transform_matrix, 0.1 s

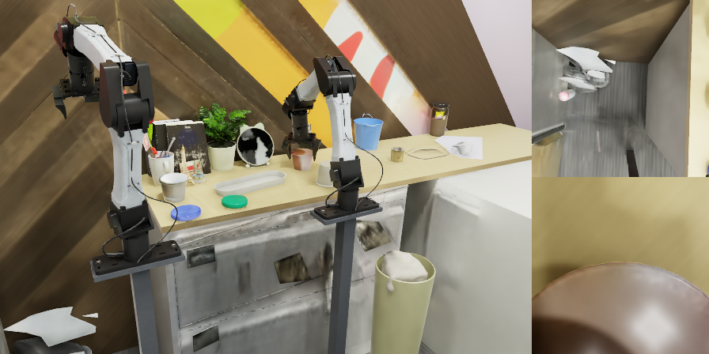R 381 -383 48, 18 -21 -96, -69 -72 3, 92. L 278 361 310, 49 2 -87, 2 -100 -1, 92. Camera -939 439 555, 83 -42 -36, -45 -89 0
right matrix: 0.703 -0.689 0.177 0.381 -0.656 -0.724 -0.213 -0.383 0.275 0.034 -0.961 0.048; gripper: 0.092
left matrix: 0.870 0.017 0.493 0.278 0.008 -1.000 0.019 0.361 0.493 -0.012 -0.870 0.310; gripper: 0.092

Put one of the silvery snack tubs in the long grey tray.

right matrix: 0.700 -0.684 0.204 0.389 -0.653 -0.729 -0.204 -0.388 0.289 0.010 -0.957 0.056
